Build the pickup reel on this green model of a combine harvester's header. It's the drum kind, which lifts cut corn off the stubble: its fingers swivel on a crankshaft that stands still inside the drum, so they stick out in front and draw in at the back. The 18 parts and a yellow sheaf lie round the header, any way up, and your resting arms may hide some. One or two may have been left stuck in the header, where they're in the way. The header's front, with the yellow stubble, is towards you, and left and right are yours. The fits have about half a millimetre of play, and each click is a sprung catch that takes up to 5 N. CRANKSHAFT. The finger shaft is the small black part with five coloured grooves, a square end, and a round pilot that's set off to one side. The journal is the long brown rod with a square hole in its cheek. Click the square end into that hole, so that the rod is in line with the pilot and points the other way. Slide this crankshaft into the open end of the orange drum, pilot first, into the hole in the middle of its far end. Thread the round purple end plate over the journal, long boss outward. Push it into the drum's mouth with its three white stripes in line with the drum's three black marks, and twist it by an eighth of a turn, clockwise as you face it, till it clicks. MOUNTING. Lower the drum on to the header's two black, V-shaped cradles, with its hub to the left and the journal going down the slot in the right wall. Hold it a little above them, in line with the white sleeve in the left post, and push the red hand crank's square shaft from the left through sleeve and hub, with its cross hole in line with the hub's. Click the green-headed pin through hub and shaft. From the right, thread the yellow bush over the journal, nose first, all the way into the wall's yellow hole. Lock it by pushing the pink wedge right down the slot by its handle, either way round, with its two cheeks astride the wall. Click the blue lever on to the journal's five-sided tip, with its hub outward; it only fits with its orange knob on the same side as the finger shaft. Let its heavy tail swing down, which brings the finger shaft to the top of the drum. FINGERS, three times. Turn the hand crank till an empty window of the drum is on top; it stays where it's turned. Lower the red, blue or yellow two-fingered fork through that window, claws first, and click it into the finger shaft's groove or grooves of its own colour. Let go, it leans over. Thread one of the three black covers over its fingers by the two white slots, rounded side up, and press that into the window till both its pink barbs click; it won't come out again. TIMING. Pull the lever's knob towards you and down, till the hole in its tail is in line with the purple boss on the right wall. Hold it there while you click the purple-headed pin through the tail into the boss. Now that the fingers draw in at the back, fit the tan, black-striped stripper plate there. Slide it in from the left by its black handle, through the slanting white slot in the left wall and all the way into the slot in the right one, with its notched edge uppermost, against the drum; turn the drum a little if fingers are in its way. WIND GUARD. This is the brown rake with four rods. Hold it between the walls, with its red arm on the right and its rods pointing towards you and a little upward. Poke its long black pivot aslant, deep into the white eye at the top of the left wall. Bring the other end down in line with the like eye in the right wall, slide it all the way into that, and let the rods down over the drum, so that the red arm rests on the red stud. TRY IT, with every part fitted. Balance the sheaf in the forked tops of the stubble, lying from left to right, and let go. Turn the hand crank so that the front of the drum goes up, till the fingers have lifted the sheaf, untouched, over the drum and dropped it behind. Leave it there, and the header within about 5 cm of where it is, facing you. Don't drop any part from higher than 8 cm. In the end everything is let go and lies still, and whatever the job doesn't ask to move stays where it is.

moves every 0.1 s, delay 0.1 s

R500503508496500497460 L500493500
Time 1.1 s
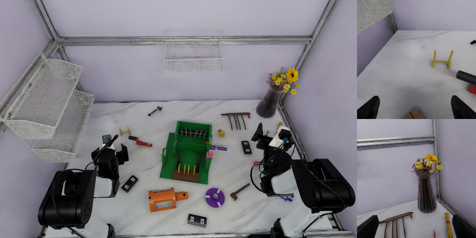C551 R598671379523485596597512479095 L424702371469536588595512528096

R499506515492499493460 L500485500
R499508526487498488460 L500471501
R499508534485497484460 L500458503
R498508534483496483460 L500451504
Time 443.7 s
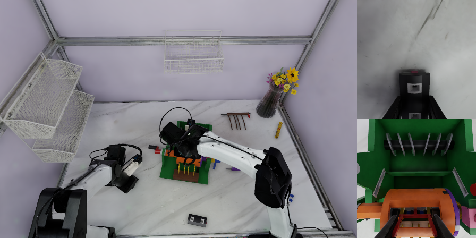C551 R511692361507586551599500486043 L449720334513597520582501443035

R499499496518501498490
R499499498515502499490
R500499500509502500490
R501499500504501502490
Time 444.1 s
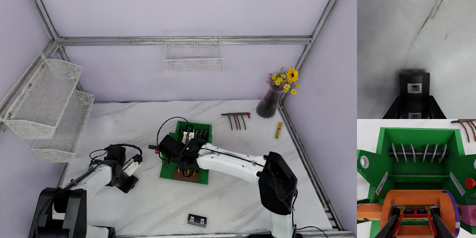C551 R511691360510575566599499486043 L449720334513597520582501443035

R501500499501501502514
R501500499500501502512
R501500499499501502511
R499496501
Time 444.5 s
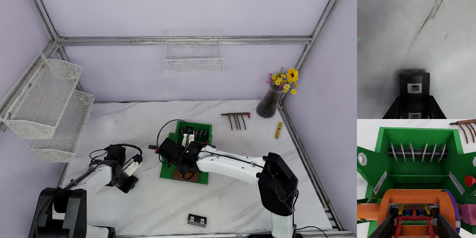C551 R511693359511575566599498486054 L449720334513597520582501443035

R499495502
R500494502
R499491499
R498488496
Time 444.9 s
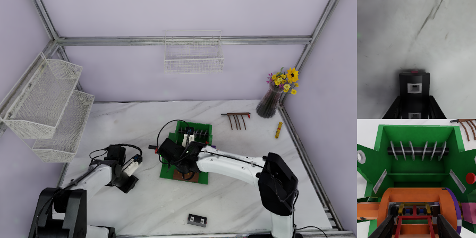C551 R511693359510575565599499486054 L449720334513597520582501443035

R498484492
R496478488
R495472484
R495467482502500502500
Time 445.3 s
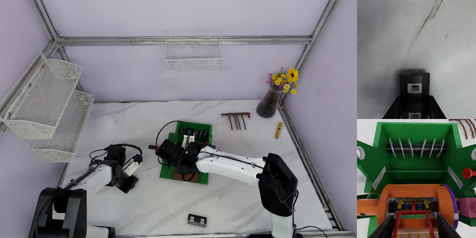C551 R511692356511576564599498485054 L449720334513597520582501443035

R499471487503500502500
R502475493503501502500
R504480498503501501500
R503483500503501501500
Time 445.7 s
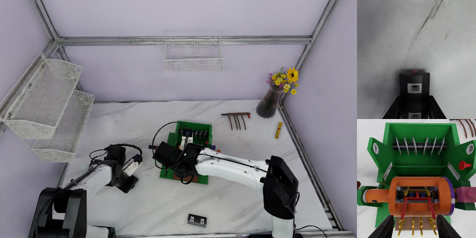C551 R509688353510576564599499486054 L449720334513597520582501443035

R501483501504500501500
R501483502504500502500
R500484502504500502500
R500487502503500501500
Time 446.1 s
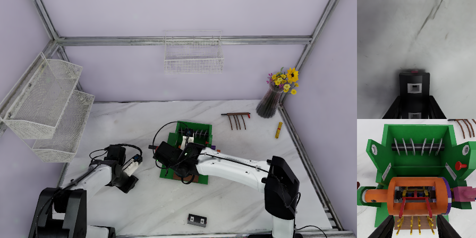C551 R510686353510576565599500485054 L449720334513597520582501443035

R500493501
hold
R500503499
R500503499
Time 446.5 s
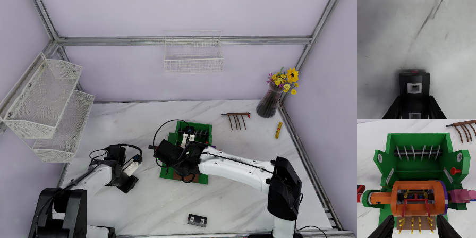C551 R510684353509574566599501485054 L449720334513597520582501443035

R500503500
R500503500
R500503500
R500503500
R500503500
R500503500
R500503500
R500503500
R500502500
R500502500
R500502500
R500502500
R500502500
R502495503499499499510 L500494500
R503488506499499499510 L500487500
R507474511498498499507 L501475501501501500490
R508463514498497500500 L503463503502503501490
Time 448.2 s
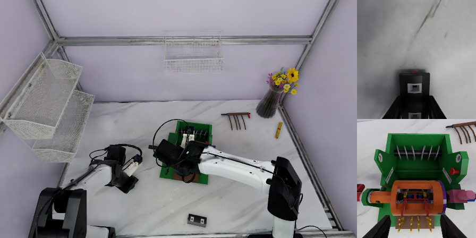C551 R510682353510574566599499486063 L449719334513597519582500443035

R517451517497496499500 L514452512506510503490
R524444516495494498500 L525449515507516505490
R532437511495493497500 L533449513508521506490
R537435507494492497500 L534450510508521507490
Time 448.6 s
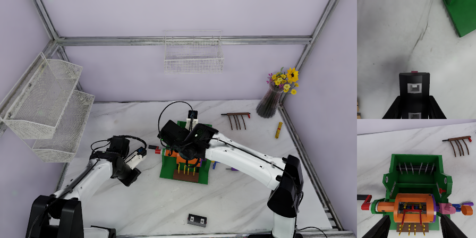C551 R514667360509575566599499488064 L454706339513596524576506435035

R545438500494490496500 L534449505508521508490
R550440496494489495500 L535448503509522508490
R552455494493489493500 L530452499508519508490
R549468494492489493500 L524459496507517507490
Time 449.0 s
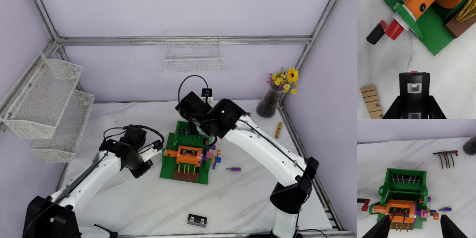C551 R528645365507576564600495494064 L469689342515594531556519419035

R547480494491489492500 L520464494506515507490
R532488494492491494500 L512475495504510505490
R530495497492490494500 L514473495505510504490
R532501500492490494500 L516471494506511504490
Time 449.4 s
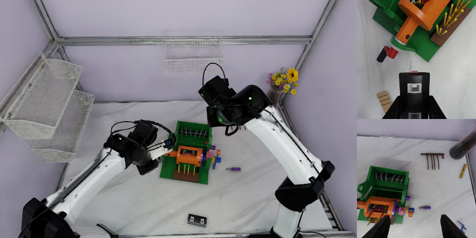C551 R542642366512580558599485501064 L475681341514593534544525414035

R537507502490489493500 L522464492508514504490
R530505501493492495500 L517470495506511503490
R526508501492491496500 L515474495506510503490
R526513501492490496500 L515476494506511504490
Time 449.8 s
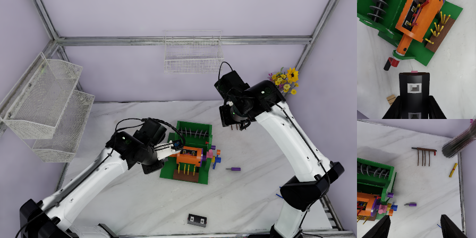C551 R553645368517584551597476508064 L482673339517591538533531411035

R531517502490489496500 L520472492508514504490
R525511503493492498500 L517475494507511503490
R522509502495490500500 L516479498507511502490
R523511501494489500500 L518485501507511503490
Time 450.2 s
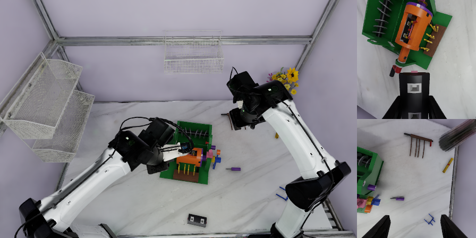C551 R564651368521588542594470516064 L488667336520589541521537410035

R529517499492489500500 L523485501508513502490
R523510502495492501500 L520486502508511501490
R521511500496490501500 L522492509509511500490
R522513497495489502500 L526498516510511500490
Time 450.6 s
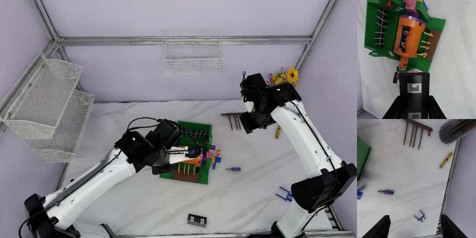C551 R575658368522591534592468525064 L493666335522588542510541409035

R527517495494489502500 L533505520511513499490
R522511497496491503500 L528504517510511499490
R519511496496490503500 L525509517509510499490
R519514493496489504500 L523511519509510499490
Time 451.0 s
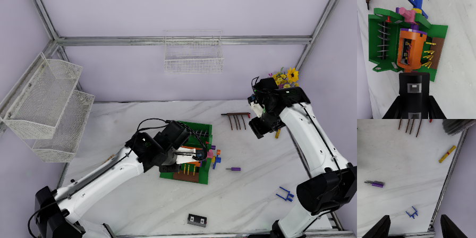C551 R585664366523594526589469534064 L500670339525586545500546411035

R525518489494488504500 L525517521510510499490
R520513492497491504500 L521514517508508499490
R518512492498490505500 L518509516508507498490
R517515490497488506500 L517505515508507497490
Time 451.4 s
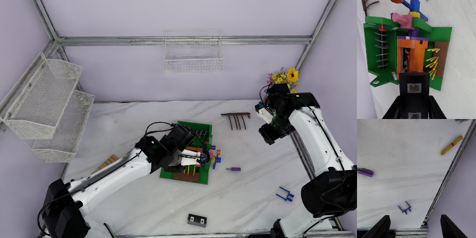C551 R594670362522596519587472541064 L504677343526585546493549413035

R521519485496487506500 L517507515508507497490
R517514489498490506500 L514507513506506498490
R514515487498489506500 L512505512506505498490
R513516486499488507500 L511503511505504498490
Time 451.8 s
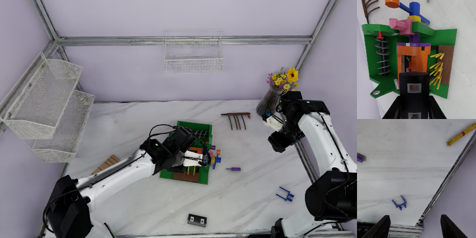C551 R603676357518598512584478549064 L507681346529583548488553416035

R516520480498488508500 L511504511505504498490
R512514485499490507500 L509503509504503498490
R510515485500489508500 L507503509503502498490
R509517483501488509500 L506501509503502497490
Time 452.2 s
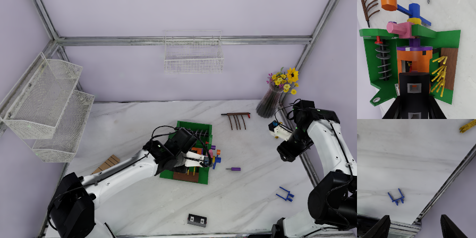C551 R610683350514599507581484556064 L508684347530582549486555418035

R511522476500487510500 L506502510503501497490
R507515483501490508500 L505502508502501498490
R503515484503489509500 L505500506502501498490
R502517482503488510500 L505497505502502498490
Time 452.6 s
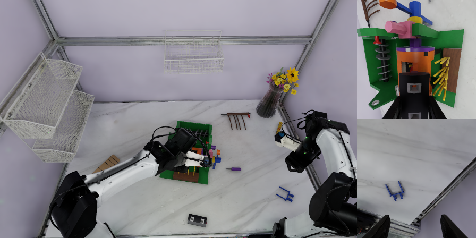C551 R616689342508600503578491563064 L509685348530581550486556418035

R504522474503488511500 L505496504502501498490
R504524471503488511500 L504496504502501498490
R500524472505486512500 L504496504
R497521477506487511500 L503497503
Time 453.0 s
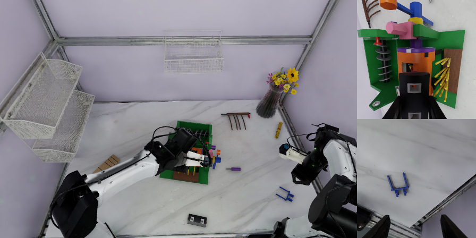C551 R620698330499600500572500569064 L509685349531580551486556419035

R494518481508487510500 L502498502
R492515486509489509500 L502499501
R492512489509490508500
R492507495508492507500
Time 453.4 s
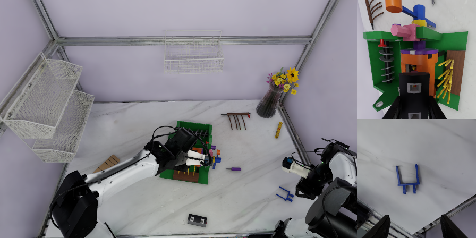C551 R620705322492600502566504575064 L510684350532579551486558420035

R491507500507494506500
R490508502506496506500
R490510501506497505500
R491509501506499505500
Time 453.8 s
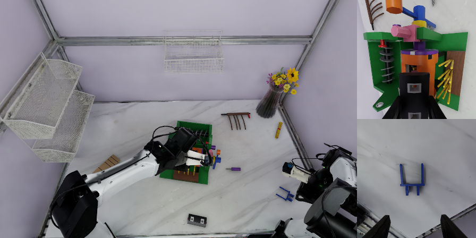C551 R620707321490599503562504578064 L510684350532579551486558419035

R491508502505499505500
R492507504505500505500
R491508505505500504500
R491507504504500505500
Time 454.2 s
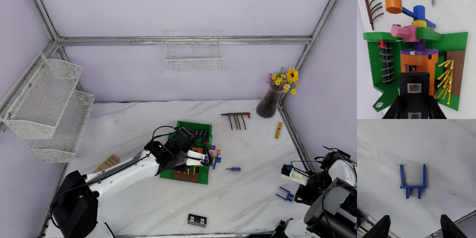C551 R620710321491599504561503579064 L510685350532580551486558419035

R490505504504500505500
R492502504504501505500
R491502503504501505500
R490502502503501506500
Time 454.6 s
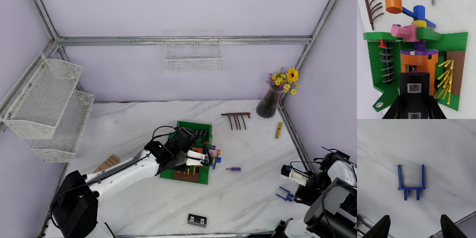C551 R620710321491599505561501579064 L510685350532580551486558419035

R489502502503500506500
R491501502503500505500
R493500501502500504500
R496500501
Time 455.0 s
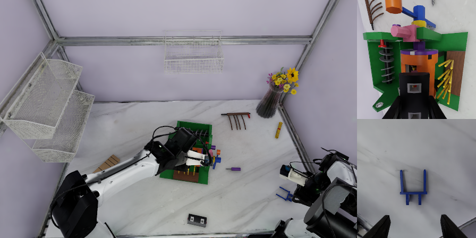C551 R618711322487599507561502579064 L510685350532580551486558419035

hold
hold
hold
hold
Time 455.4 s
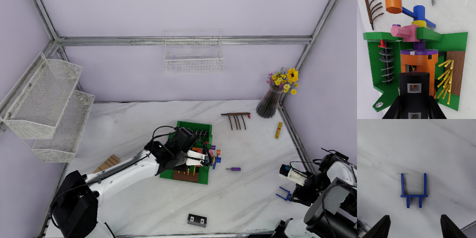C551 R617711322486599508561502579064 L510685350532580551486558419035

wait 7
R498508500 L498503501
R496516500501499501500 L497506501499499501490
R496521502 L497507501
R498521506 L497506502
R500518510503500499500 L497505504
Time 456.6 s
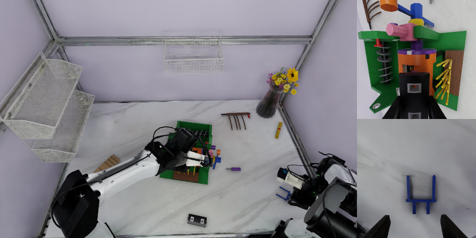C551 R615715320484599506561505579064 L510686349531580550485557419035

R501517511504500499500 L498505506500498500490
R501514511504500499500 L500504507
R501512511503500499500 L501504507
R501507510 L501505508
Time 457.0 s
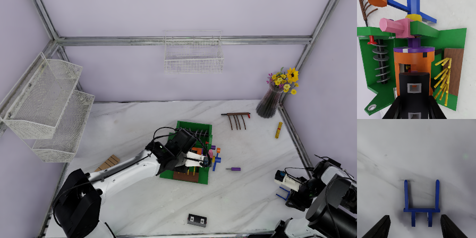C551 R615721321484599507561504579064 L509688350530581550485555418035

R501504509 L501505509
R500502507 L502504509501500498490
R499502506 L503503508
R499502506 L503501507498501499490
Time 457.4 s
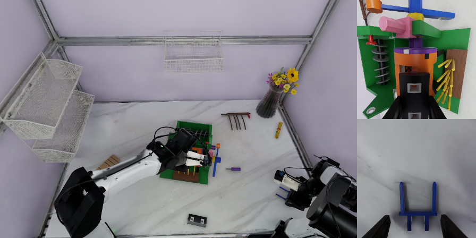C551 R615721322485599508561502579064 L509689351530581550486556418035

R499502505 L503500507495501500490
R499502503 L503498509489501501490
L503495509484501502490
L502497507480502503490
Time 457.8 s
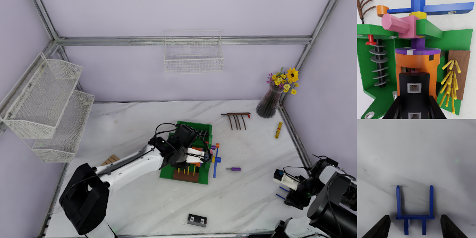C551 R615722323485598509561502579064 L510688355530584544487550414035

L500502501476502504490
L497505495474503505490
L496503493474503505490
L495500492474503505490
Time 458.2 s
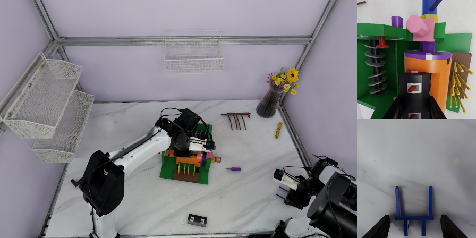C551 R615722323485598509561502579064 L512689360528593526487530406035

L495500491473503505490
L494501489476503504490
L493502486478503504490
L492502482484503503490
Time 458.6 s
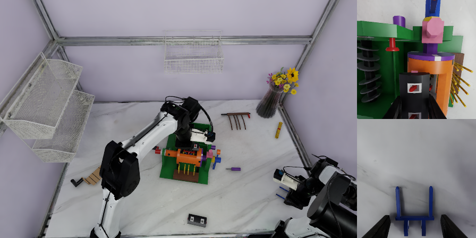C551 R615722323485598509561502579064 L512689363526596510486513402035

L494499484489503502490
L495498485493502501490
L496497490495502501490
L497497493496502500490
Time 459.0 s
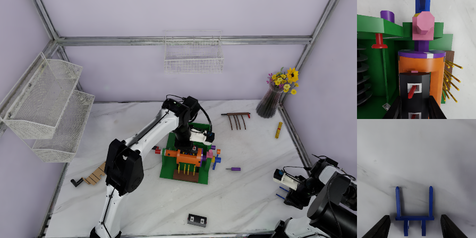C551 R615722323485598509561502579064 L511690360524597501486505401035

L498496494497502500490
L499497496
L499499497
hold
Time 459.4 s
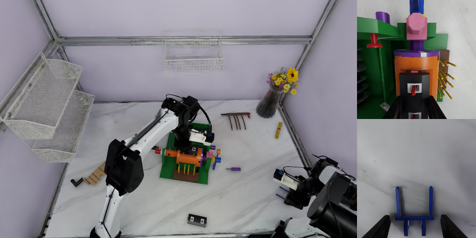C551 R615722323485598509561502579064 L511688359524597499484503401035

hold
hold
hold
hold
R500500500500500500460 L499502502498499500490
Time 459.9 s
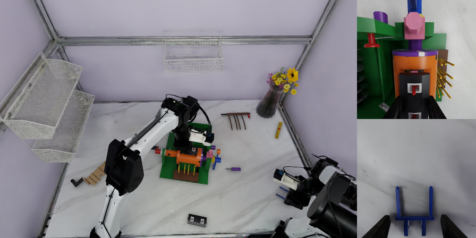C551 R615722323485598509561502579064 L511688359524597498484502401035

R500500499500500500460 L499503504497499501490
R500500499500500500460 L499503504496499501490
R500499500500500500460 L499502502496500501490
R500499500500500500460 L499500496496501501490
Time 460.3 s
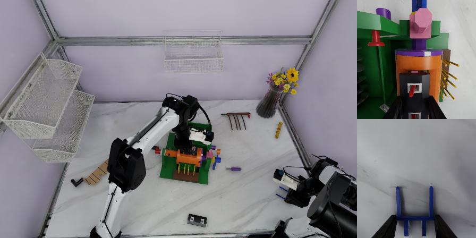C551 R615722323485598509561502579048 L511690361523597495485499401035

L499499493
L499501494
L500503496
L500503496
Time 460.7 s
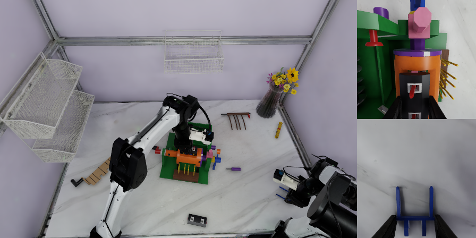C551 R615722323485598509561502579048 L511690360523597494484497401035

L500503496
L500503496
L499503496
L499503497
L499502498
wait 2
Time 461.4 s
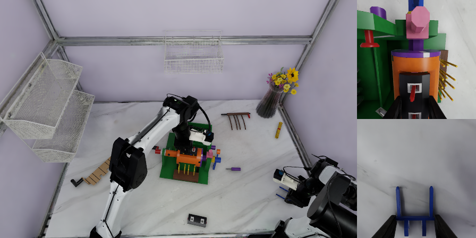C551 R615722323485598509561502579048 L511691360523597493484496401035

L498499499
L499498500
L499497501
L499496501
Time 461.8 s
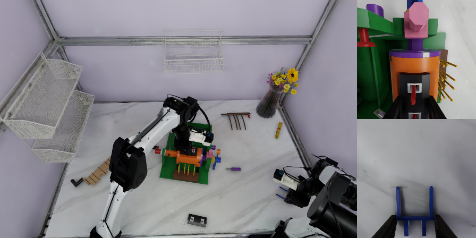C551 R615722323485598509561502579048 L511692359523597492484495401035

L499496501
L499497501
L499497500
L499497501
L499497501
L499497501
L499497500
L499497500
L499497500
L499497500
L500497500
L500497500
L500497500
L500498498503500499490
L501500495506501499490
L500501497506501499490
L500502501504500499490
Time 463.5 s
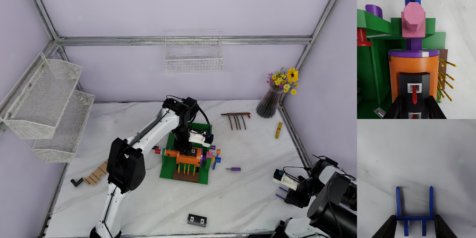C551 R615722323484598509561503579048 L510691358523597495483499401035

L500505503
L501509501
L502511501
L503512502
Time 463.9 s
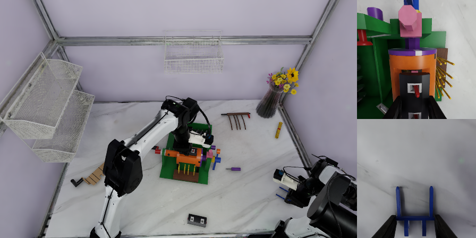C551 R615722323485598509561502579048 L510690358523597499483503402035

L502513503
L501514502498499501490
L501515502
L500516502497499502490
L501515502
L501515503
L501515503
L501515503
L501515503
L501515503
L501513502
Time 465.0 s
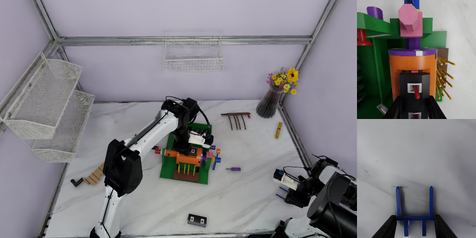C551 R615722323485598509561502579048 L511691358523597498483502402035

L499510501
L499505500
hold
L499502499
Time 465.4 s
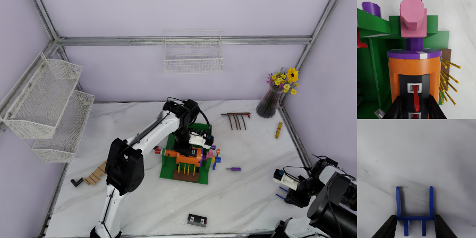C551 R615722323485598509561502579048 L511693359522597497483501401035

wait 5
L496506497498500502490
L494511496497500504490
L491516494496500506490
L489521492494500507490
L489520492494500507490
L489520492494500507490
L489520492494500507490
L489520492494500507490
L491516493495500506490
L493512495496500505490
L495508496497500503490
L497505497498500502490
L499501499498500501490
L501497500499500500490
L501497500
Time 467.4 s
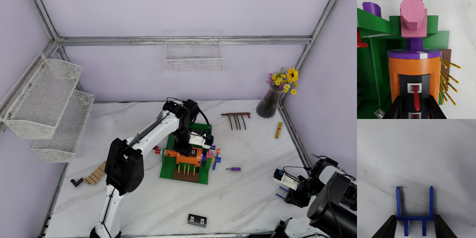C551 R615722323485598509561502579048 L511693359523597497483501401035

L500497500
L500497500
L500497500
L500497500
L500497500
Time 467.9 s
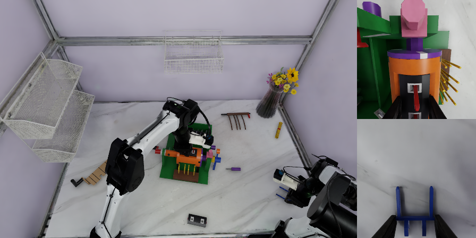C551 R615722323485598509561502579048 L511693359522597497483501401035

L500498500
L500497500
L500498500
L500498500
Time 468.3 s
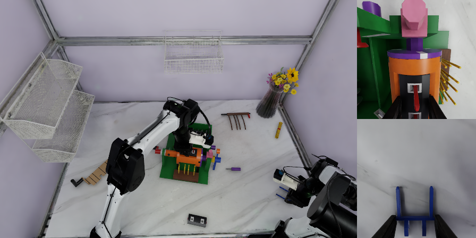C551 R615722323485598509561502579048 L511693359522597496483500401035

L500498500
L500498500
L500498500
L500498500
L500498500
L500498500
L500498500
L500498500
L500498500
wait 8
L502496501501500498490
L504493501502501497490
L506490501502501496490
L508488502503501495490
L508488502503501495490
L507488502503501495490
L508488502503501495490
L507489502503501495490
L507488502503501495490
L508488502503501495490
L508489502503501495490
L507489502502501495490
L506489501502501495490
L506490501502501496490
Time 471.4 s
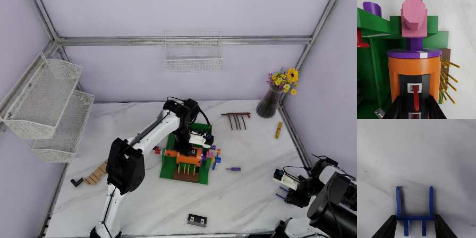C551 R615722323485598509561502579048 L511693359522597496483500401035

L506490501502501496490
L505491501502501496490
L504491501502501496490
L504491502502501497490
